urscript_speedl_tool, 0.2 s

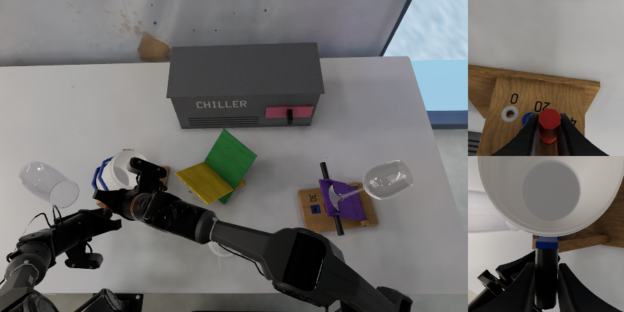R -289 703 234, -64 70 32, 72 69 -7, 17. L -364 784 228, 15 81 56, -99 13 9, 14. Camera 852, -4 90 44, 100 4 0

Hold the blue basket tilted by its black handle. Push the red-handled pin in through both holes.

speedl(in_tool([0.004, 0.003, -0.001, 0.00, 0.01, 0.01]), a=5) # right
rq_move(158) # right
speedl(in_tool([-0.006, 0.006, 0.003, 0.03, 0.00, -0.03]), a=5) # left
rq_move(168) # left
